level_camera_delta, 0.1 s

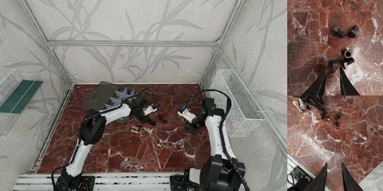R 247 734 377, -27 93 27, 72 1 70, 31. L 28 864 498, 51 85 12, 42 -12 -90, 28. Camera 888, 0 77 64, 100 0 0

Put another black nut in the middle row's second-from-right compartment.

R500500500500500500499 L506509503500499499501
